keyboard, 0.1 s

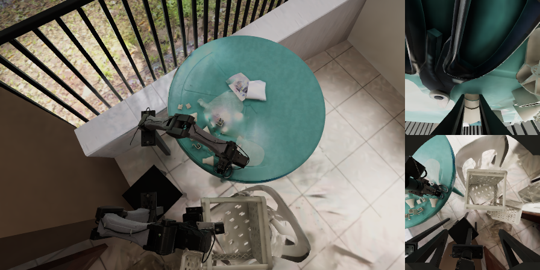R 3 866 -102, 44 90 6, 10 2 -99, 92. L 128 1162 239, 8 96 28, -96 0 29, 25. Camera 1180, 0 96 28, 100 0 0

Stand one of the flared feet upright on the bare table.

L> r3 x25
